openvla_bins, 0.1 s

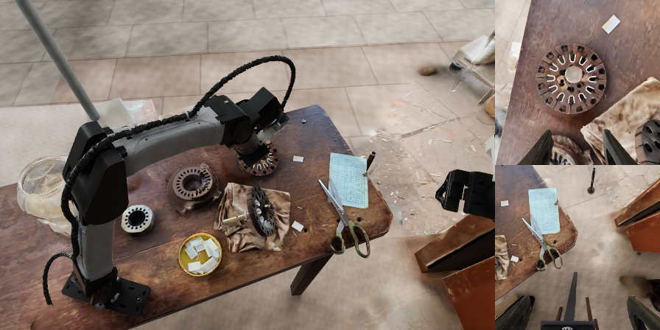R 384 63 512, 10 14 98, 96 23 -13, 93. L 12 -38 784, 16 16 97, 59 78 -22, 49. Camera 772, 0 -55 -83

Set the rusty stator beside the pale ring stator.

128 128 128 128 128 128 255 129 128 131 129 129 128 138
